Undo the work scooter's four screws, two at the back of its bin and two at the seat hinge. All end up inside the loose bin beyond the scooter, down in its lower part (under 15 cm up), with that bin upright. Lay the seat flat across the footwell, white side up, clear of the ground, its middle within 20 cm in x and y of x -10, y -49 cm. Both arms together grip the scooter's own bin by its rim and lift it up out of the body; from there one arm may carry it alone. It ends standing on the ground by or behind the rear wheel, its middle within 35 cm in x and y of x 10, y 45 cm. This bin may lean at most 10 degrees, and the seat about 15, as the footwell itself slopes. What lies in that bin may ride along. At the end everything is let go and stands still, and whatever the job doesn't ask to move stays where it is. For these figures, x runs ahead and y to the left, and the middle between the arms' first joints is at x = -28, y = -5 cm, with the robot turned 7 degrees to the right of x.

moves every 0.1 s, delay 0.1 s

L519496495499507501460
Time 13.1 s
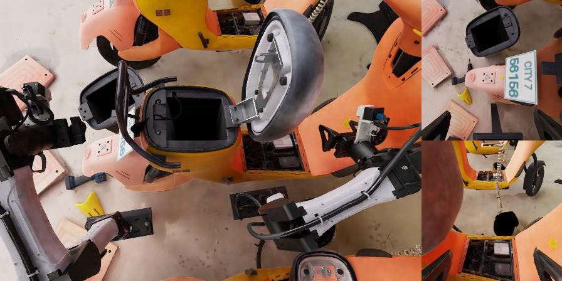C575 R601647304486555582599503514092 L416648294494589546598498518092

L538491489498515501460
L550487486500521503460
L550479486505522504474
L547477484507522505486
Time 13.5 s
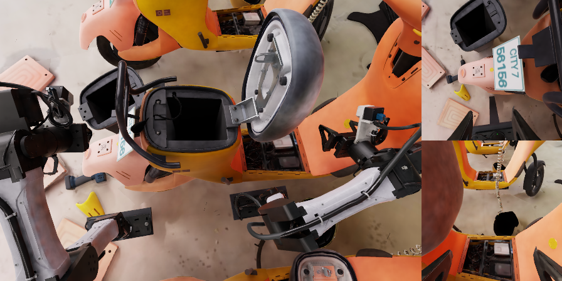C575 R601647304486555582599503514092 L428649291502591541600497502035

L544479484507522504500
L540484484506522504500
L538487484505522503500
L536492484504522502500
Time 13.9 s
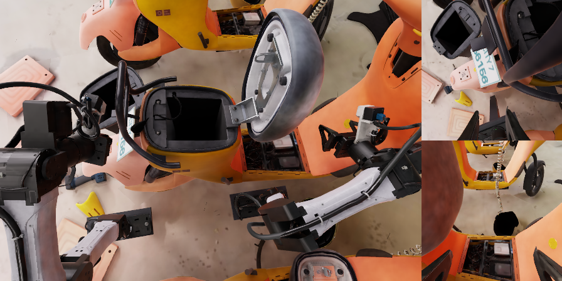C575 R601647304486555582599503514092 L444646286511590541597499477028

L535496484503522502500
L534501488500522502500
L533506490498522503500
L534510498496522505500
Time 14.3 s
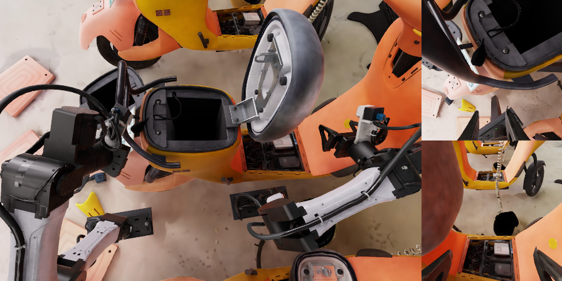C575 R601647304486555582599503514092 L456645282519590539589501454028

L536513505495522506500
L536514512495521508500
L535511516497521508500
L532508520500519507500
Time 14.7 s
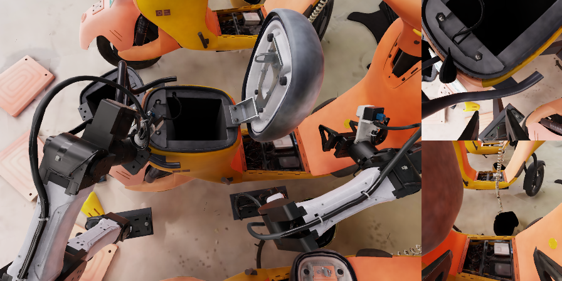C575 R601647304486555582599503514092 L470653284521595523575500433028

L529507521501518507500
L524508521501517507500
L520509522501516506500
L512510522500514506500
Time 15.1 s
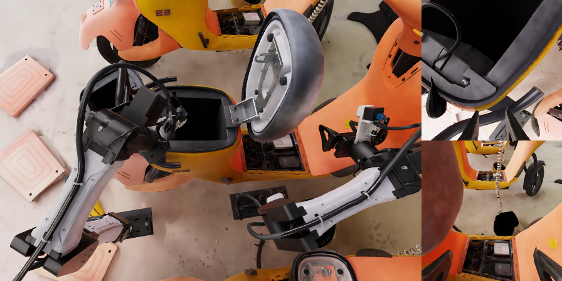C575 R601647304486555582599503514092 L477658289517597516564502423028

L506510521500514505500
L498508519500512503500
L491507517500511502500
L488503515500509501500
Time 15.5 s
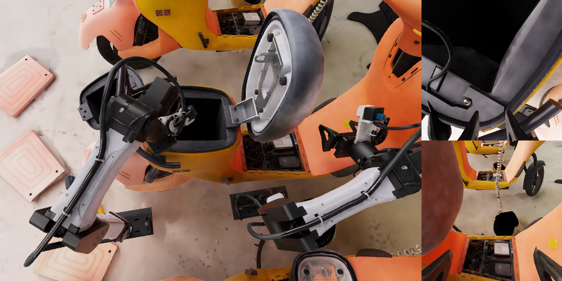C575 R601647304486555582599503514092 L478664294512599509555501416028

L489503513500508500500
L491502509500506499500
L493501507500505498500
L496501505499505498500
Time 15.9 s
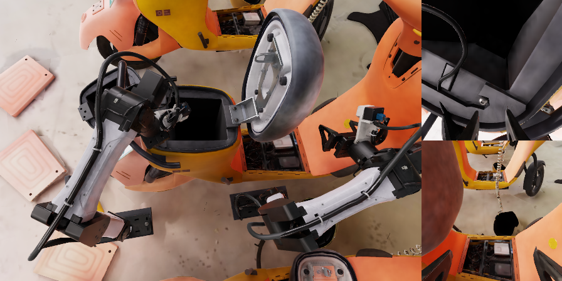C575 R601647304486555582599503514092 L473666298510599508551501414028

L498501503499504498500
L501501502499504498500
L502500501499503498500
L503500500499502498500
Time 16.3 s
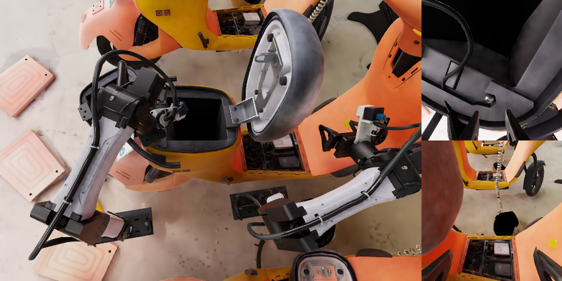C575 R601647304486555582599503514092 L471666299510599507549501413028

L503500500
L503500500
L503500500
L503500500
L502500501
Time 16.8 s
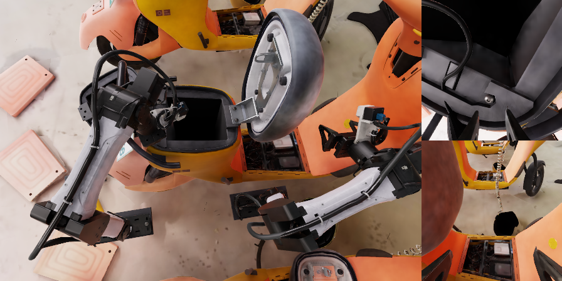C575 R601647304486555582599503514092 L472666299511599507549501413028

hold
hold
L501498500
L501498500
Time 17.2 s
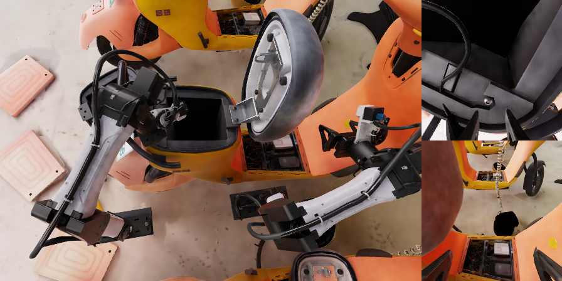C575 R601647304486555582599503514092 L472667299512599506548499412028

L501498501
L501498501
L501498501
L501498501
L501497501
L501498501
L501498501
L501497501
L500498500
L501498501
L501497501
L500498500
L501497501
L503499502
L505500504500501500500
L506500503
L506500504
L506500504501502500500
L506500504500502500500
